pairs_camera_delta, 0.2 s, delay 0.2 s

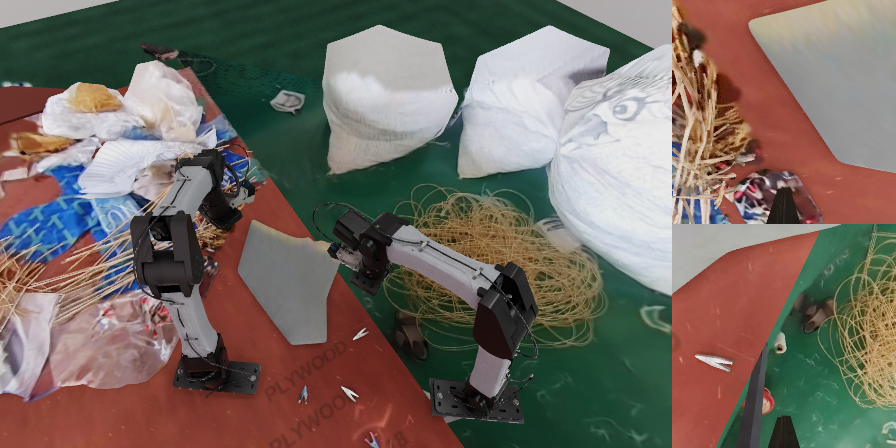R 83 144 872, 0 51 86, 51 -74 43, 0. L -301 10 982, 1 53 85, 78 53 -34, 0. Camera 940, 2 -56 -83

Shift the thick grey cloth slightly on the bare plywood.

R: position x=-77 y=+44 z=+55 rotation rx=-3.2 ry=-6.9 rz=-11.2 | L: position x=+2 y=+21 z=+49 rotation rx=-2.8 ry=+1.7 rz=+4.8
